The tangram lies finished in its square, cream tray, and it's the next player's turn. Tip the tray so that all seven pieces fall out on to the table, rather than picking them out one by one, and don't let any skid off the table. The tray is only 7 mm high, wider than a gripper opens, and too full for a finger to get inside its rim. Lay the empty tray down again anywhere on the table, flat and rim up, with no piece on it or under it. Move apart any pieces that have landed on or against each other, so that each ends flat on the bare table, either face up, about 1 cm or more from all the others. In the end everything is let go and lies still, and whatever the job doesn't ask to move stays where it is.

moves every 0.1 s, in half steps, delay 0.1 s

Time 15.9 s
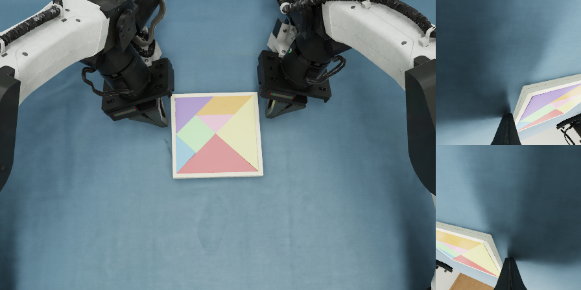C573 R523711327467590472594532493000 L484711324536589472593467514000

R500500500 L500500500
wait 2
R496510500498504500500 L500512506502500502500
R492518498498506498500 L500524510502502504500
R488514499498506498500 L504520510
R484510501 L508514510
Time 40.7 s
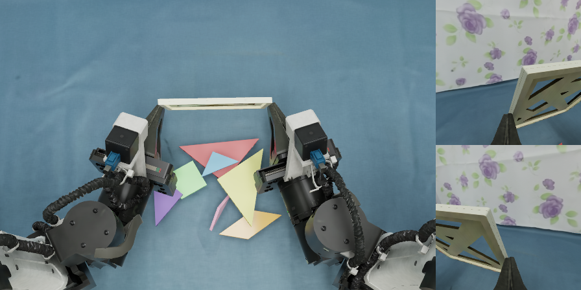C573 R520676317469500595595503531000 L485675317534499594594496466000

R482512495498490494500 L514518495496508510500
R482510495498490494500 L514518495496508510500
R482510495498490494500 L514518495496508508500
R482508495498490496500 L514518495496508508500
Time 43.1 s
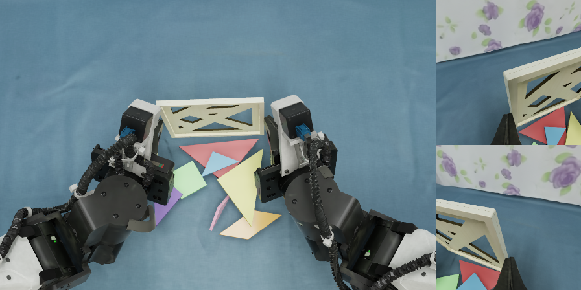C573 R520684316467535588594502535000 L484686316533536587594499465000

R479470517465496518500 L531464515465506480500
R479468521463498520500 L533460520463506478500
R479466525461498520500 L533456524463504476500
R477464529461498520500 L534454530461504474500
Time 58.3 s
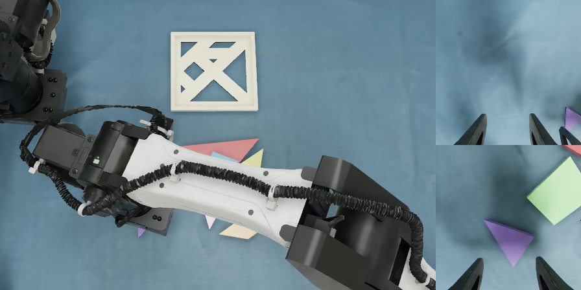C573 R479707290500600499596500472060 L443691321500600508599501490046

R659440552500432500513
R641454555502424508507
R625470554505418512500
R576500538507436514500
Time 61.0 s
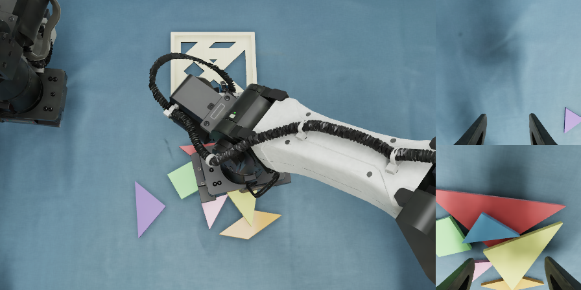C573 R511709300498600500598501522076 L443690321500600508599501489046

R512522497
R514522495498500494500
R514520495496500494500
R512518495498500494500
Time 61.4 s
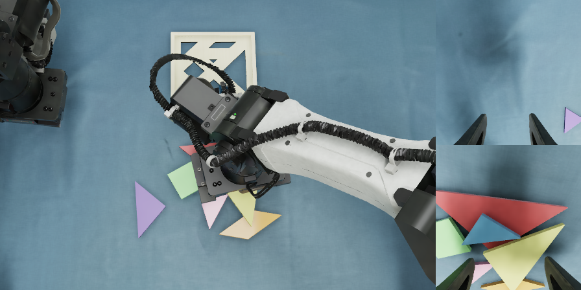C573 R511710300498600500597502522076 L443690321500600508599501489046

R508512500
R506506500
hold
hold
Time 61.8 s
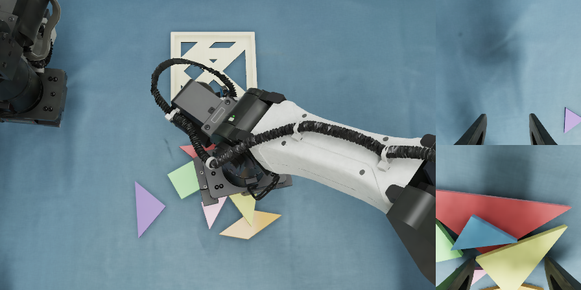C573 R512712300500600499597500522076 L443690321500600508599501489046

hold
R500504502500500500490
R500508500500500500490
R500508500500500500474
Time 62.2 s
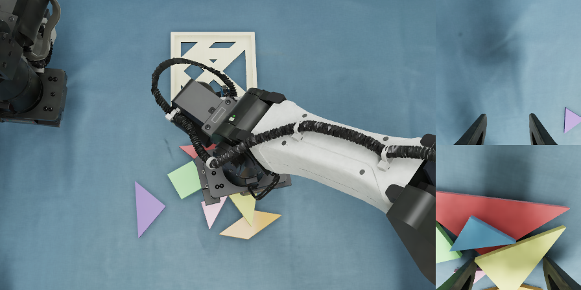C573 R512712300500600500598500522070 L443690321500600508599501489046

R500508498498500500480
R504458498498500500486
R508408498498500500486
R539402516498500500486
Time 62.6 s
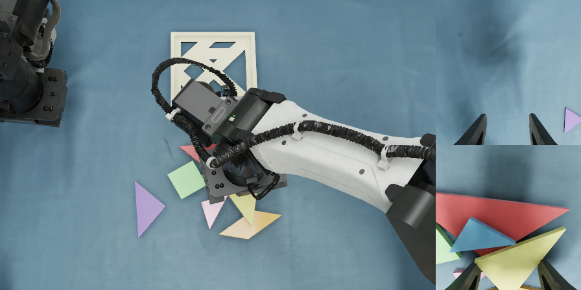C573 R512711300501600499598499522061 L443690321500600508599501489046

R570404533
R596452537
R600496535
R567526509496492498490
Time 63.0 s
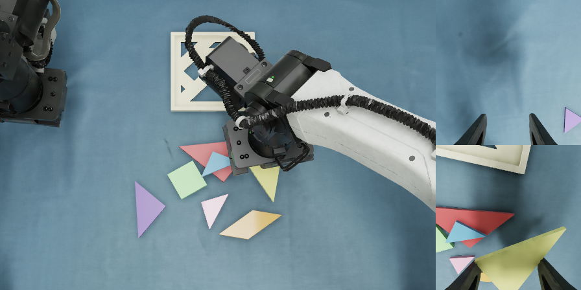C573 R522703308500600500598500518061 L443690321500600508599501489046

R524528501500490502490
R492514504506490506490
R482508507506492508490
R482504505504496506516
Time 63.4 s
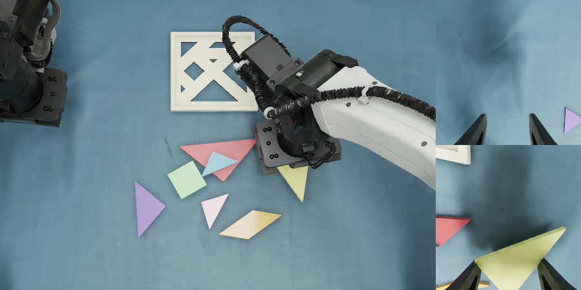C573 R530708308502600497598498520061 L443690321500600508599501489046

R486504501502496504516
R488468499502496504513
R490432496
R524406507504502504500 L526502495498514502500
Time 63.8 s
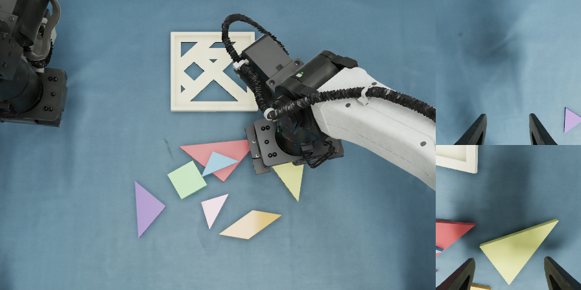C573 R530708309501600499598499520075 L443690321500600508599501489046

R557386519508508504500 L553506487498526502500
R599396525512512503500 L603510477496550504500
R626412532512514501500 L633520470492568506500
R624438528510510502500 L649528467488580509500
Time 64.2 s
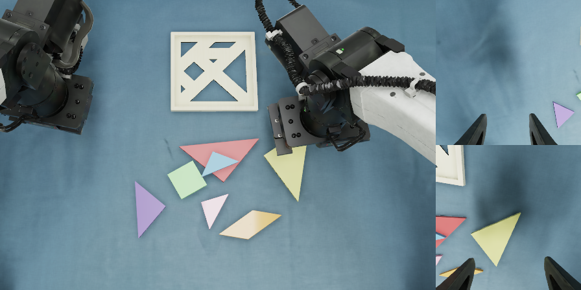C573 R539697314499600504599500514075 L455689319502600509596500473046

R613460517506506500500 L648536463487582511500
R582474502502500498500 L644538461487584513496
R556476497502496500500 L644540461489584513500
R526476491502494500500 L638550457487586515500
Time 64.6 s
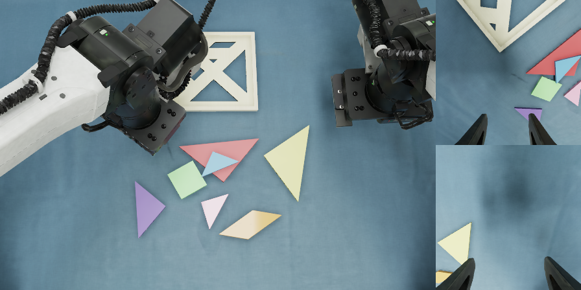C573 R557693320500600508600500506075 L484692315504600508575502434044

R509476488502494502500 L628564454485588517500
R499478486 L568578463485562517500
R499478486 L517588473485536517500
R499478486 L481578483487516515500
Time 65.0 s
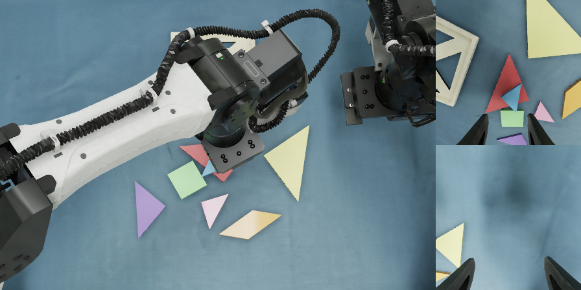C573 R559693321500600508600499508075 L507698310504600505544503410043

R499478486 L476572491490506510500
R499480486 L474564491490504510500
R497488488 L476554491490502510500
R498498492 L478546493490502510500
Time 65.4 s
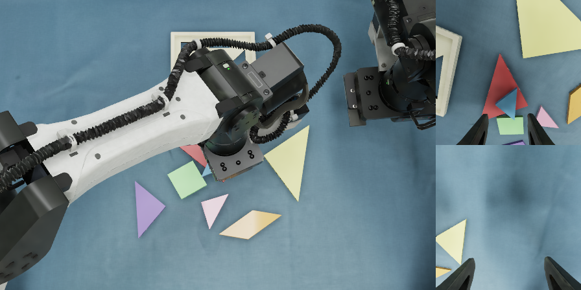C573 R559690320500599510600500508075 L507703309503600504540503409043

R498502496 L478544493490502510500
L476546491488502511500
L476544491488502511500
L476540491490500510500
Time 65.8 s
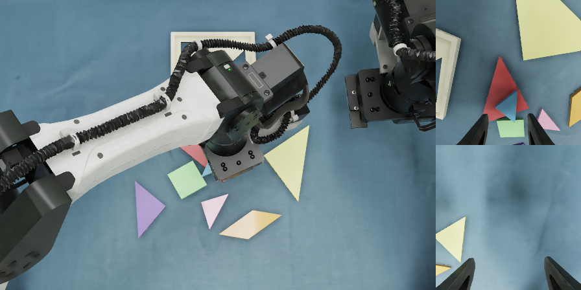C573 R560690319500600509600499508075 L507704309502600503540502408043

L484524493492500506500
L494506496
hold
hold
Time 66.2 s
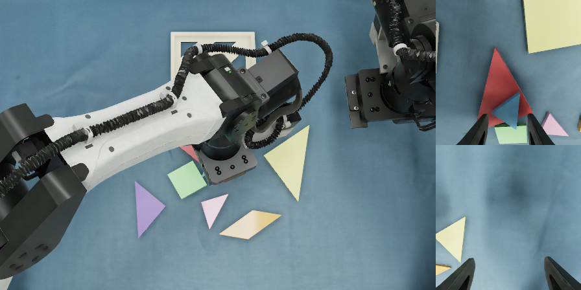C573 R560690319500600509600499508076 L504709309498600500539500408043

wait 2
L496498506502502500500
L494498510502504500500
L494506508
L496516506
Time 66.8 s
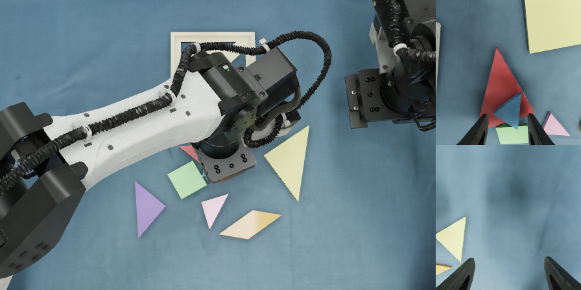C573 R559690319500600509600500508076 L504709309499600499539500408043

L498518502
L500518500
L500514502
L500510500
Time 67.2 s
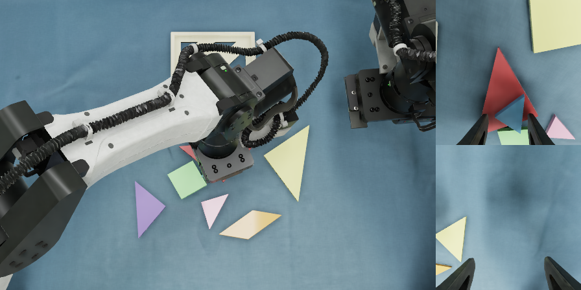C573 R559690319500600509600500508076 L503710309499600500538500407043

L498508500
L498508500
L498508498
L496508498
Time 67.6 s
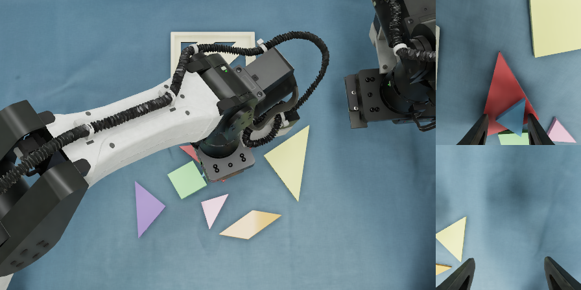C573 R559690319500600509600500508076 L504710310500600500538500407043

L496506498
L498504500
L498504500
hold
L498504500
L498504498
L498502498
L498502500
L498502498
hold
L500504498500500502493
L500504498498500502493
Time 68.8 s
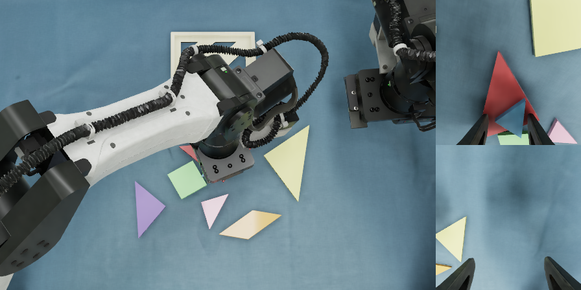C573 R559690319500600509600500508076 L504711310499600500538500407041

L500506498498500500476
L500508498498500500479
L496462502498500502489
L492418508498500502490
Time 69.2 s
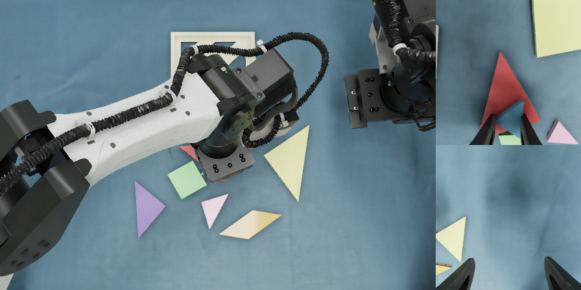C573 R559690319500600509600500508076 L504711310499600501538501407027

L469412526498500502490
L448414547500500498490
L423442556
L417450558
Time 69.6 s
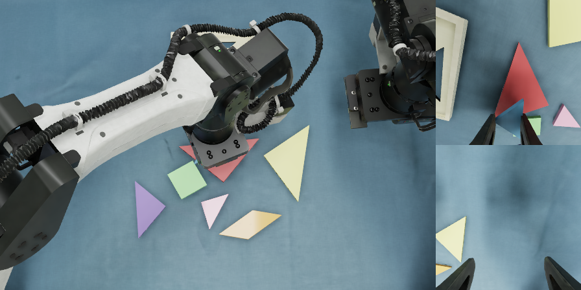C573 R559690319500600509600500508076 L500706315497600499538500408027

L427468554504504496490
L434484547504506496490
L464492534506506494490
L489496527510506492490
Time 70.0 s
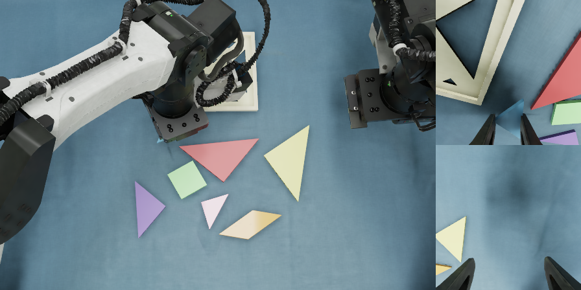C573 R559690319500600509600500508076 L486709322495600495540498408027

L507494516512506489490
L511492513510504492490
L513486513510502492520
L513482513510502492520
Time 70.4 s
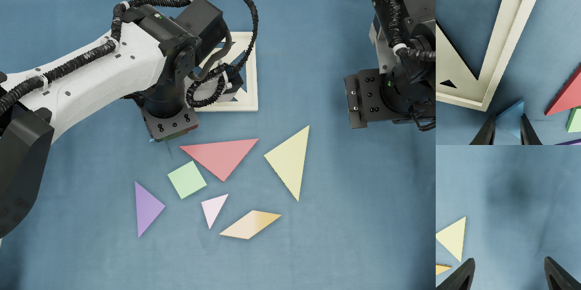C573 R559690319500600509600500508076 L484712323495600496538498408027

L511446512508500494514
L500500500500500500500
L500500500
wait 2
L500454500
L500408500
L512402457502492498510
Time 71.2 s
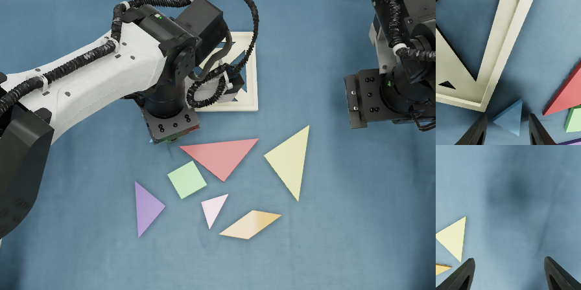C573 R559690319500600509600500508076 L485711323496600495538497408045

L526404417508484496510
L530428378508476494508
L533450360510472494500
L526484413510472492500
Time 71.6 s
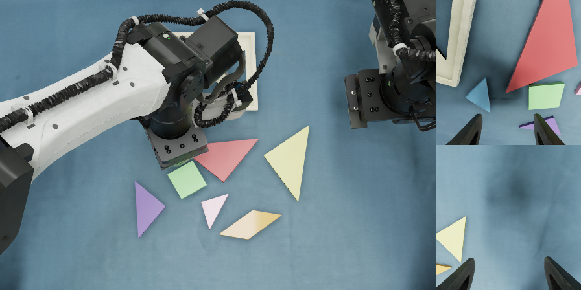C573 R559690319500600509600500508076 L487705313495600495540498408056

L519510469512474489500
L518514509511480487500
L519508519511484487500
L519496519509488488500
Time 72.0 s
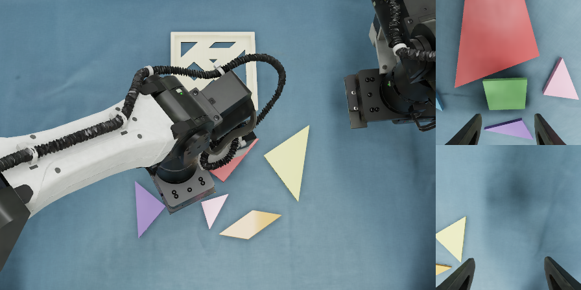C573 R559690319500600509600500508076 L489708300495600496546499411057

L513490515508490492500
L509486512506492494500
L506486510504492494500
L506486510504492496500
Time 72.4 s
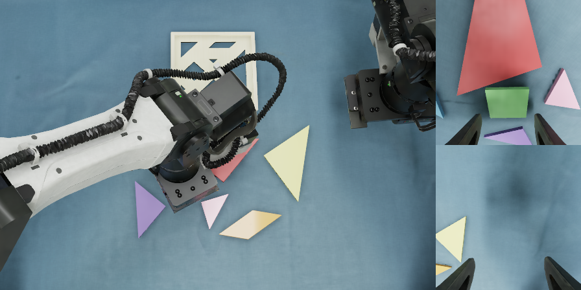C573 R559690319500600509600500508076 L490709301497600498547499412057

L504484508504492496500
L504484508504494496500
L504486508504496496500
L504486508
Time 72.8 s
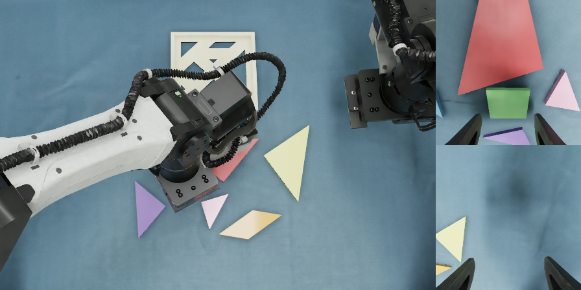C573 R559690319500600509600500508076 L490709301497600498549500413057

L506486508
L506486506
L506486506
L506486506
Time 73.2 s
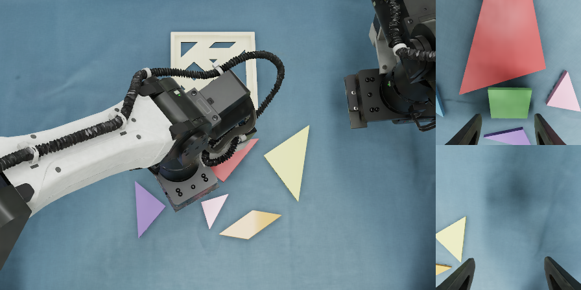C573 R559690319500600509600500508076 L490709301497600498550500414057

L506488504
L504494504
L504496504
L504498502
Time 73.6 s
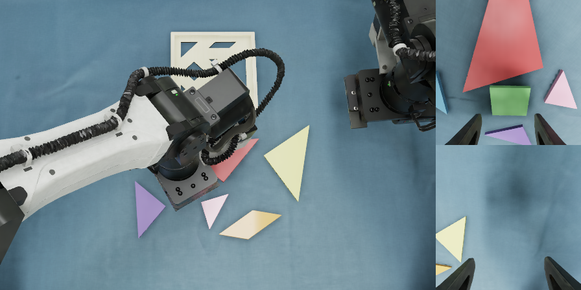C573 R559690319500600509600500508076 L490708302499600499550500414057

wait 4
L498510498
L496522494
L496526494
L494532492
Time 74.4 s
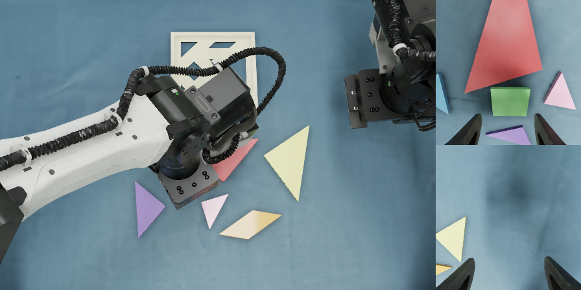C573 R559690319500600509600500508076 L491708302499600500550500414057

L487530489496500504500
L485528487494500506500
L485526485494500506500
L485526485494500506500
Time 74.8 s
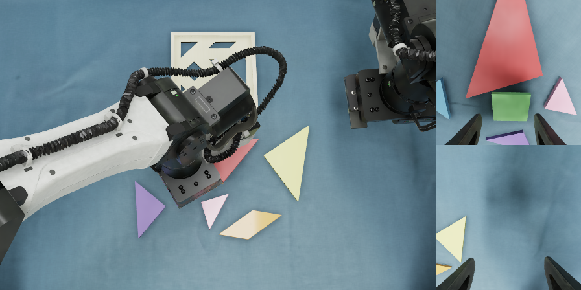C573 R559690319500600509600500508076 L492708303501600501550500414057

L483528485494500506500
L483528485494500506500
L485522487494500506500
L492516490494500504500
L496512494
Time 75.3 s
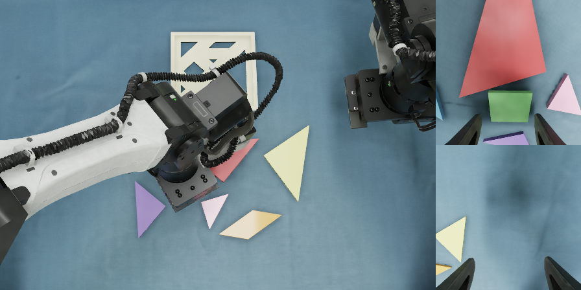C573 R559690319500600509600500508076 L490710302500600500550500414057

L498512494
L498510496
L498506496
hold
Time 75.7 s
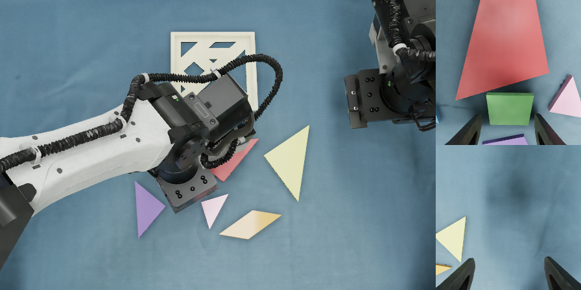C573 R559690319500600509600500508076 L490711301499600499550500414057

hold
hold
L500504500500500500491
L500508500500500500491
L500508500500500500475
